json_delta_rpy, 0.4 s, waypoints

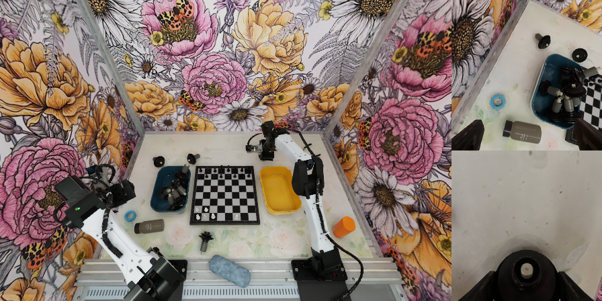R 554 -158 38, 33 7 -94, 94 -3 33, 65. L 207 435 255, 69 9 -72, 35 -91 22, 92. Camera -129 61 887, 64 -1 -77, 0 -100 1

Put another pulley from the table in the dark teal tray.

{"right": {"position": {"x": -7.1, "y": 7.3, "z": 69.7}, "rotation": {"roll": 1.8, "pitch": -6.2, "yaw": 0.4}, "grip": 0.26}, "left": {"position": {"x": 0.0, "y": -0.1, "z": 0.2}}}
